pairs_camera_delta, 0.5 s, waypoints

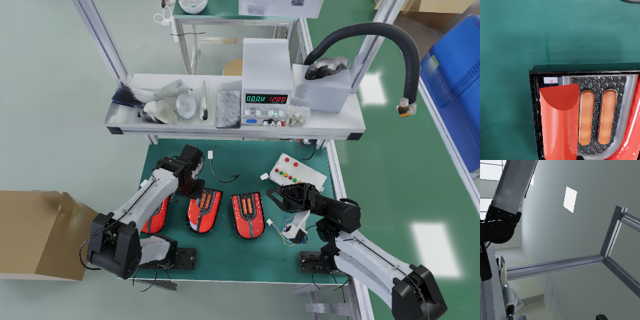R 92 83 669, -90 -29 -34, 42 -30 -86, 44. L -167 122 929, 6 39 92, 98 16 -13, 19. Camera 971, 1 -50 -86

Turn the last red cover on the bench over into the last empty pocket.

R: position x=-1 y=+3 z=+3 rotation rx=-0.2 ry=+0.4 rz=-0.7 grip=+1 | L: position x=-7 y=+11 z=+13 rotation rx=-0.8 ry=-1.3 rz=+0.1 grip=-6
